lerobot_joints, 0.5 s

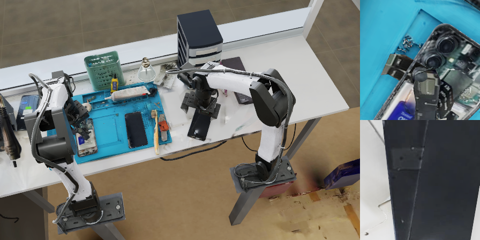R joints 33 101 71 -58 0 64, 267 -131 63, 2 3 -100, -51 -86 -4, 91. L joints 3 102 72 -60 2 -32, 318 320 62, 2 -2 -100, 57 -82 2, 47. Camera -341 85 1106, 50 -11 -86, -23 -97 0
{"right_j1.pos": 33.5, "right_j2.pos": 101.0, "right_j3.pos": 70.9, "right_j4.pos": -58.2, "right_j5.pos": -0.1, "right_j6.pos": 64.1, "right_grip.pos": 99, "left_j1.pos": 2.6, "left_j2.pos": 102.1, "left_j3.pos": 72.0, "left_j4.pos": -59.6, "left_j5.pos": 1.6, "left_j6.pos": -31.9, "left_grip.pos": 51}

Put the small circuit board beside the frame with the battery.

{"right_j1.pos": 33.4, "right_j2.pos": 106.3, "right_j3.pos": 65.9, "right_j4.pos": -52.5, "right_j5.pos": 0.1, "right_j6.pos": 63.5, "right_grip.pos": 100, "left_j1.pos": 3.3, "left_j2.pos": 106.6, "left_j3.pos": 67.8, "left_j4.pos": -53.3, "left_j5.pos": 1.8, "left_j6.pos": -32.0, "left_grip.pos": 45}
